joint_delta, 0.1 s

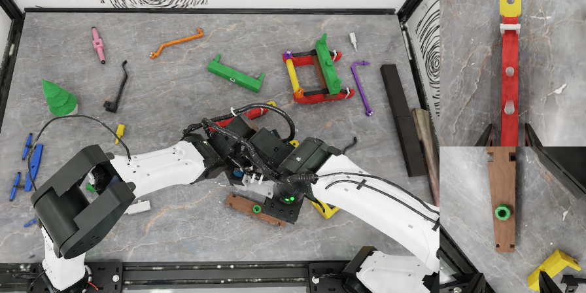R joints 46 82 56 -66 -2 -23, 153 -138 94, -5 0 -100, 93 -36 -5, 51. L joints -53 116 70 -13 8 12, 268 -84 25, 20 -49 -85, -92 -39 1, 29. Camera -7 5 853, 36 -2 -93, -1 -100 2

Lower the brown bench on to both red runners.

R483459481484500482501 L506469525438500506501
